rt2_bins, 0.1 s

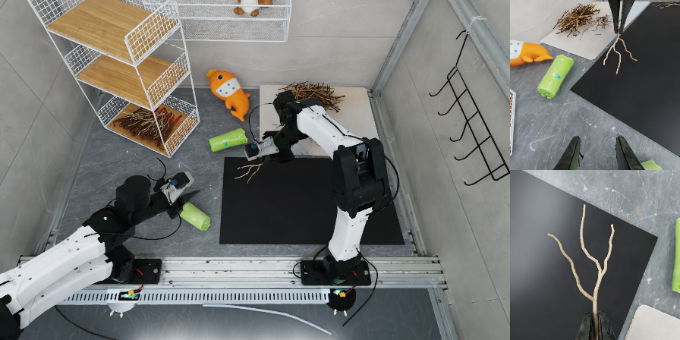R 317 -99 120, -7 45 -89, 91 39 12, 4. L 206 115 145, 62 -67 -41, -78 -58 -23, 31. Camera -173 -47 891, 51 -2 -86, 0 -100 3

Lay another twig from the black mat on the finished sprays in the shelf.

0 135 141 129 139 123 144 255 128 128 128 128 128 128 163
